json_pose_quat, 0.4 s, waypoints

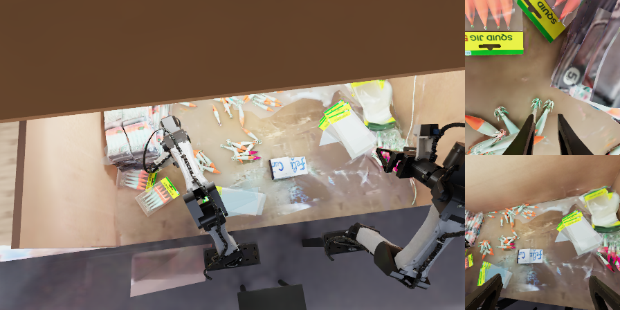R 232 -254 414, 72 20 -66, 1 -96 -28, 93. L 389 404 81, 4 26 -96, 85 50 17, 26. Camera 37 226 1239, 28 -4 -96, -13 -99 0
{"right": {"position": [0.232, -0.254, 0.414], "rotation": [0.134, -0.910, 0.053, -0.388], "gripper": 0.093}, "left": {"position": [0.389, 0.404, 0.081], "rotation": [0.046, -0.484, -0.864, -0.127], "gripper": 0.026}}

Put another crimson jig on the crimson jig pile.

{"right": {"position": [0.233, -0.253, 0.414], "rotation": [0.134, -0.910, 0.052, -0.388]}, "left": {"position": [0.387, 0.406, 0.049], "rotation": [0.048, -0.486, -0.864, -0.122]}}
